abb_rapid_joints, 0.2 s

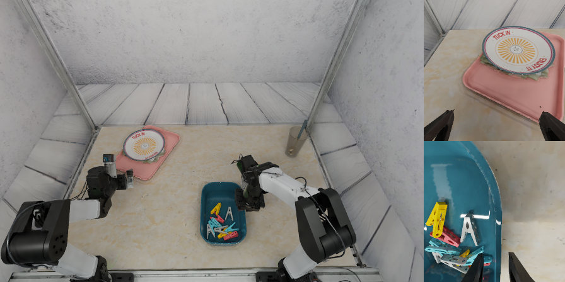R joints 22 90 56 -53 -9 22, 238 -176 59, -1 18 -98, -1 -98 -18, 30. L joints 3 88 26 34 0 1, 390 326 89, 89 5 -45, 4 -100 -2, 93. Camera -153 -57 875, 67 0 -74, -1 -100 0
T_ROB_R: MoveAbsJ [22.1,90.2,55.9,-53.1,-9.3,22.2], vmax, fine, tool0;
T_ROB_R: g_MoveTo 29.7;
T_ROB_L: MoveAbsJ [3.1,87.8,26.1,34.0,0.0,1.4], vmax, fine, tool0;
T_ROB_L: g_MoveTo 93.4;

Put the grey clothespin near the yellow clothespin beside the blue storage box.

T_ROB_R: MoveAbsJ [22.0,89.8,56.7,-55.0,-9.4,21.7], vmax, fine, tool0;
T_ROB_R: g_MoveTo 30.2;
T_ROB_L: g_MoveTo 94.1;
